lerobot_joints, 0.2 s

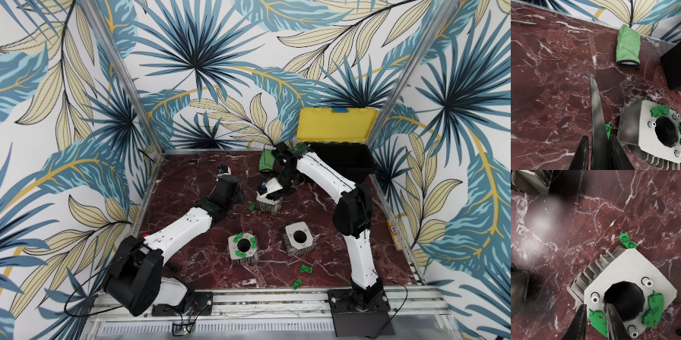R joints 31 127 121 -79 -19 -86, 355 -26 134, -13 33 -94, 89 46 4, 19. L joints -30 81 51 -8 -14 -33, 372 133 163, 76 -18 -62, 1 -95 30, 17. Camera -102 69 880, 62 -2 -78, -2 -100 1
{"right_j1.pos": 30.6, "right_j2.pos": 127.0, "right_j3.pos": 120.8, "right_j4.pos": -79.1, "right_j5.pos": -19.1, "right_j6.pos": -86.4, "right_grip.pos": 20, "left_j1.pos": -29.8, "left_j2.pos": 81.1, "left_j3.pos": 50.6, "left_j4.pos": -7.6, "left_j5.pos": -13.6, "left_j6.pos": -32.7, "left_grip.pos": 18}

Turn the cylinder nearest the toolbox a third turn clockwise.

{"right_j1.pos": 30.6, "right_j2.pos": 130.2, "right_j3.pos": 121.7, "right_j4.pos": -79.9, "right_j5.pos": -18.7, "right_j6.pos": -86.3, "right_grip.pos": 21, "left_j1.pos": -29.8, "left_j2.pos": 81.1, "left_j3.pos": 50.6, "left_j4.pos": -7.6, "left_j5.pos": -13.6, "left_j6.pos": -32.7, "left_grip.pos": 0}
